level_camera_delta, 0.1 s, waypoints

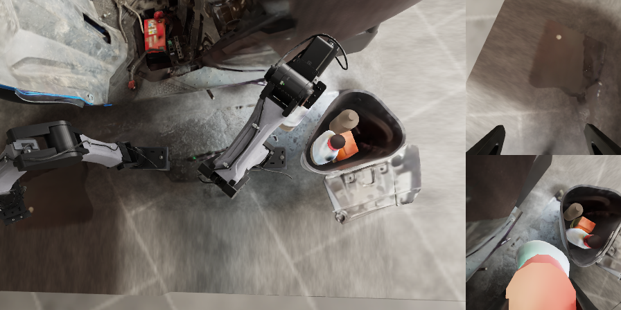R 133 747 277, 28 90 34, 76 1 -65, 46. L -764 920 -35, -40 90 -18, -41 0 91, 84. Camera 1362, -7 99 13, 100 7 0

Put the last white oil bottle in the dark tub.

R600450510516524484455 L500501500499498501501
